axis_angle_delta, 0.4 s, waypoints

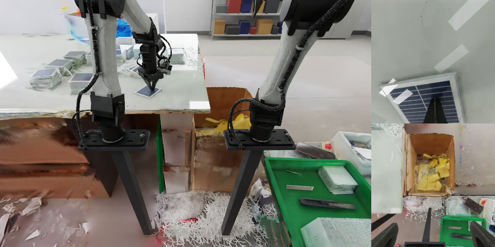R 272 -271 1104, 47 0 -88, 1 -100 1, 92. L 332 156 797, 7 5 -100, -70 -71 -8, 0. Camera -413 4 1205, 77 0 -64, 0 -100 0

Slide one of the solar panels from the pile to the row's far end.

right position: 0.0 0.0 0.0; gripper: 9.3
left position: -2.4 5.7 0.4; rotation: 0.45 0.69 -0.57 2.5
